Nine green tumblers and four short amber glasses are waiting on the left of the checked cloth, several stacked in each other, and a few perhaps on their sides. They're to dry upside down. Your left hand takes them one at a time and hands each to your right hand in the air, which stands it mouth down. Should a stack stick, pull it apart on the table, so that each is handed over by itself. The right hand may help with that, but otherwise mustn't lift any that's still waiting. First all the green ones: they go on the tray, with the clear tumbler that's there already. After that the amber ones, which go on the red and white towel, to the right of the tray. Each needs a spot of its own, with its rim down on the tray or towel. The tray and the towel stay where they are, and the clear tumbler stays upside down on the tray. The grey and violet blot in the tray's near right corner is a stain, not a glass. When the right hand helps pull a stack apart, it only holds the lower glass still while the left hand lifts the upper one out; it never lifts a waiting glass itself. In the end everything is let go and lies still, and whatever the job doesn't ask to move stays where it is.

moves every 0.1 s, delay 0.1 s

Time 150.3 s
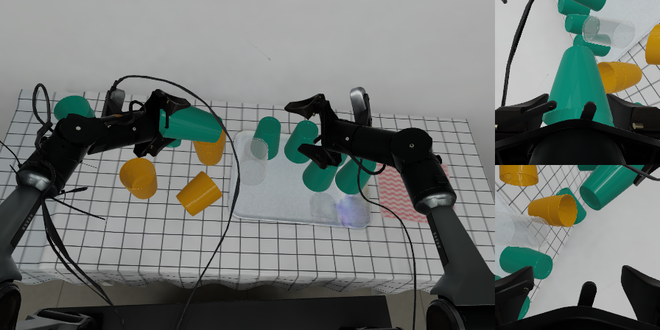C563 R533641344430549551466413537099 L479646349565550557470586459078

R472477491497498524500 L531471485498503476490
R479482493498498518500 L523476488499502482490
R479486492498497516500 L521477488500503485490
R481489493498497514500 L519479488500503486490
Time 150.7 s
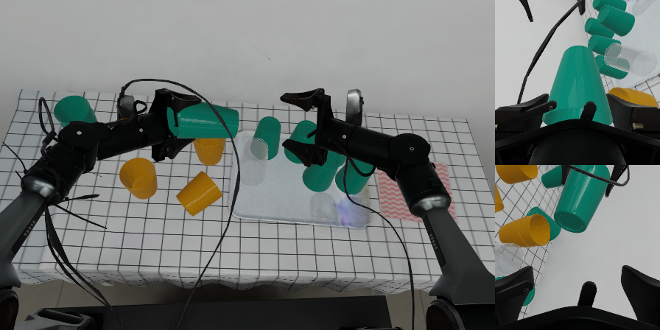C563 R528637344422536552484409539099 L485642347572540557487588455078

R481490493498497514500 L518479488500503487490
R485493494498497511500 L514482489500503490490
R486495495499497507500 L512483490501504492490
R486497495499497505500 L510485491502504493490
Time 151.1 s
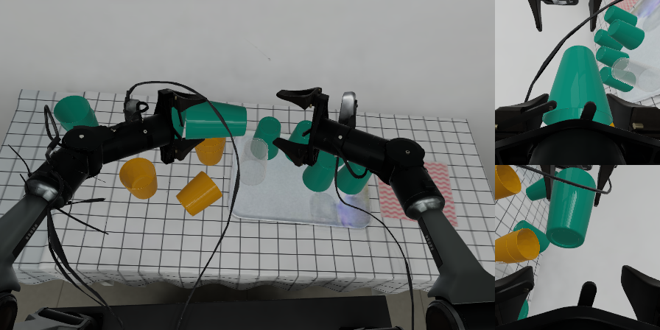C563 R524634343419527551495409541099 L489639345576533556497588453078

R485498495499497503500 L510485490502504493490
R486499496499498503500 L510485490502504493490
R486499497500498503500 L511485490501504494490
R488498497499498503500 L510485491502504494490
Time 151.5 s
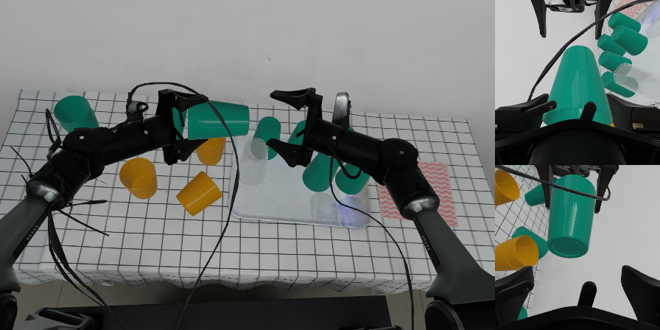C563 R521634343418527550496409541099 L490638345577530555500588452078

R491499498500498503500 L508486492502503495490
R494499498 L506487492502503496490
R495498498 L506488492502503497490
R495499497 L506488493502503497490
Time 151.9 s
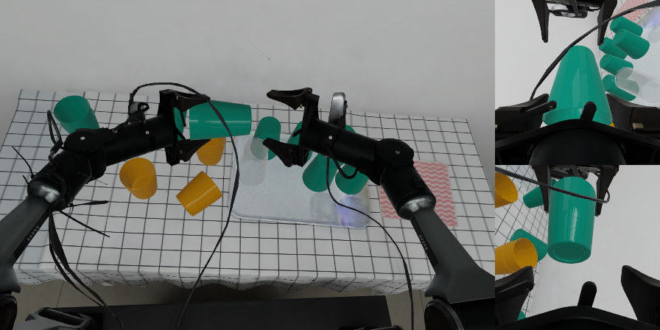C563 R519634343417526550497409541099 L491637344578529555502587451078

R495499497 L506488493502503497490
R495499497 L505488493502503497490
R495498497 L505488493502503497490
R495498497 L505488493502503497490
R496499498 L505488493502503497490
R496499498 L505488493502503497490
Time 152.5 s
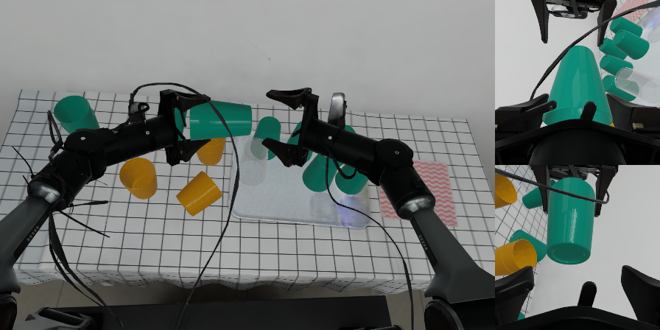C563 R519634343417525550497409541099 L491637344579529555502587452078

R496499498 L504490494502503498490
R496499498 L503493496
R496499498 L502496499
R497499498 L501496500
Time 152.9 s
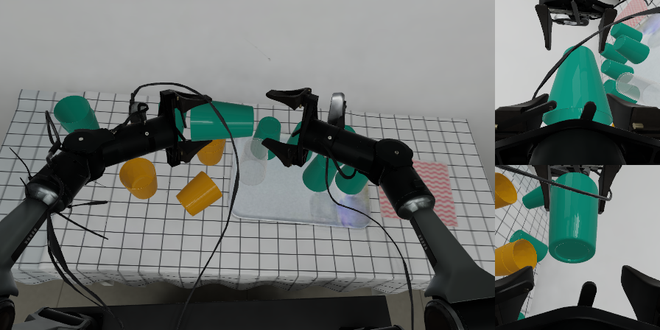C563 R519634343417525550497409541099 L492635342580527553502588452078

R497499498 L501496500
R498499498 L501496500
R498499498 L501496500
R498499498 L501496500
R498499498 L501496500
R498499498 L501497500
R499499498 L501497500
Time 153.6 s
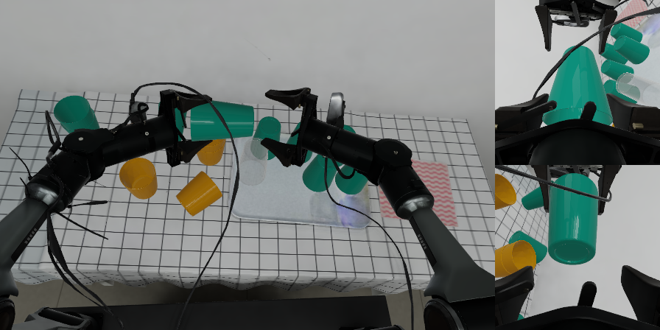C563 R518634343417525550498409541099 L492635342580527553502588452078

R499499498
hold
hold
R488502498499499501500
R476504497498499502500
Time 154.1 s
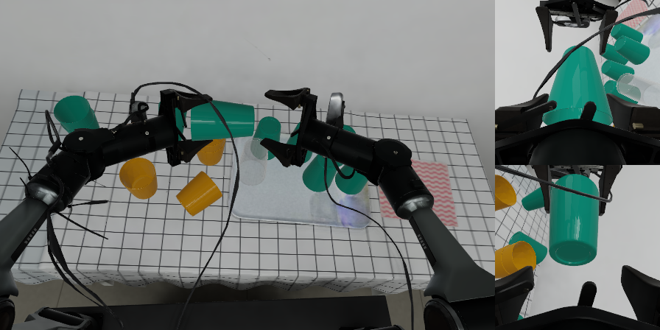C563 R517634342416524549498409541099 L492635342580527553502588453078

R470504498498499502494
R471503501499501502494
R479501503500502501490
R486498504501502500493
